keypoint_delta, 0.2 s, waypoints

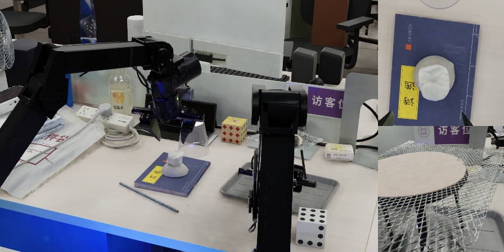R 213 619 1218, 33 14 94, 94 2 -33, 35. L -42 589 1310, 9 94 33, 96 0 -26, 57. Camera 699, 0 39 92, 100 0 0

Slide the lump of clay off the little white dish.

R495495487497502501505501498 L504511506496500501505501498
